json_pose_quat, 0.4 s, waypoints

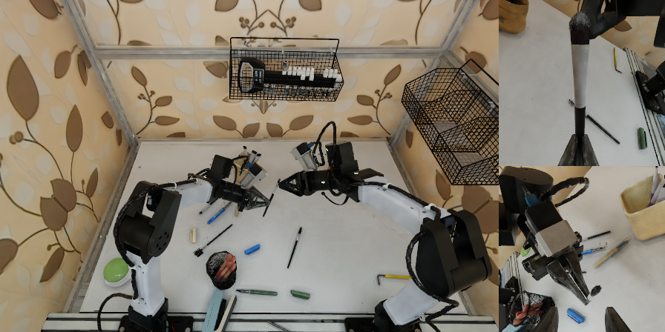R 356 -53 203, 24 86 -46, 66 -49 -57, 39. L 338 2 129, -9 -93 -35, -87 -10 48, 6. Camera -141 44 857, 66 1 -75, 1 -100 -1
{"right": {"position": [0.356, -0.053, 0.203], "rotation": [0.437, -0.816, -0.252, -0.282], "gripper": 0.039}, "left": {"position": [0.338, 0.002, 0.129], "rotation": [0.509, 0.694, -0.439, 0.259], "gripper": 0.006}}

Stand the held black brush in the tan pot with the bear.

{"right": {"position": [0.366, -0.026, 0.173], "rotation": [0.431, -0.824, -0.251, -0.269], "gripper": 0.033}, "left": {"gripper": 0.000}}
